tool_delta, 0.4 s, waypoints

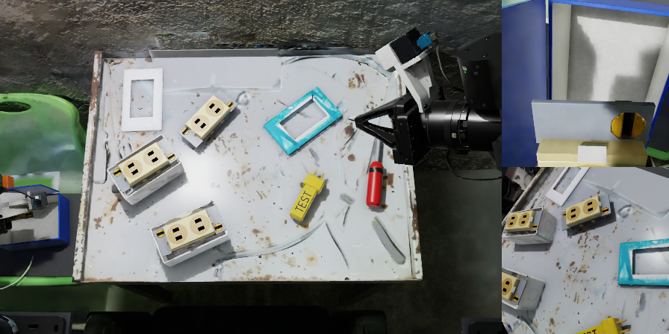R 127 660 278, -76 58 29, 61 49 62, 0. L -549 1078 263, -6 98 19, 18 20 -96, 39. Camera 1504, -3 95 31, 100 3 0

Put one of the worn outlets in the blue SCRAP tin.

R500500499500500500500 L503510518501503503490
